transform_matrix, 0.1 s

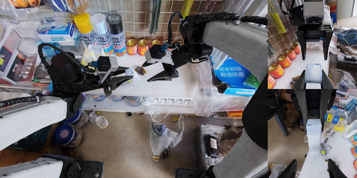R 329 -18 154, -18 83 -53, 93 32 18, 56. L 306 48 174, 35 -93 -11, -92 -33 -20, 24. Camera 56 0 549, 46 6 -89, 7 -100 -3
right matrix: -0.318 0.931 -0.179 0.329 0.459 0.316 0.830 -0.018 0.829 0.182 -0.528 0.154; gripper: 0.056
left matrix: -0.148 -0.924 0.353 0.306 -0.169 -0.328 -0.930 0.048 0.974 -0.197 -0.107 0.174; gripper: 0.024

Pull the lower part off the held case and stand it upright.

right matrix: -0.316 0.932 -0.176 0.328 0.465 0.314 0.828 -0.017 0.827 0.179 -0.533 0.154; gripper: 0.055
left matrix: -0.134 -0.928 0.348 0.302 -0.169 -0.325 -0.930 0.049 0.976 -0.183 -0.114 0.171; gripper: 0.000
